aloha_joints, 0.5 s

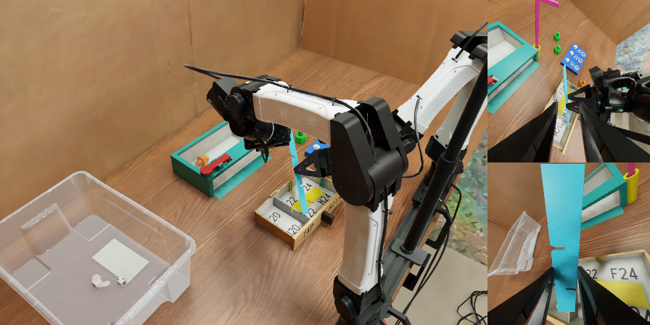R joints 55 84 29 22 27 60, 280 6 120, 80 35 -49, -2 -80 -60, 33. L joints -14 99 86 -62 47 36, 322 45 226, 0 -75 -66, -83 -36 42, 32. Camera -44 666 779, 46 -60 -66, -79 -61 0
[-0.236, 1.722, 1.499, -1.082, 0.822, 0.634, 0.34, 0.953, 1.461, 0.500, 0.382, 0.463, 1.048, 0.36]

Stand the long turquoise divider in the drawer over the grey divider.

[-0.275, 1.723, 1.445, -0.994, 0.805, 0.560, 0.33, 0.971, 1.445, 0.535, 0.393, 0.488, 1.068, 0.30]
